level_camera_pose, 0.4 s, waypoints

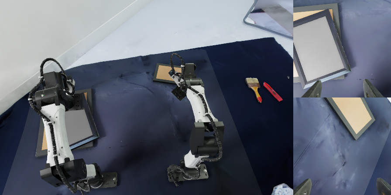R 189 787 594, 7 82 57, 72 -44 54, 93. L -341 687 430, -5 89 45, 99 0 12, 60. Camera 982, -2 83 56, 100 2 0
R547697398507582557572456554093 L415672358495589545599500512060

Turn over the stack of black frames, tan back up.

R548687385500586551588475541094 L411687366494595531597498525059
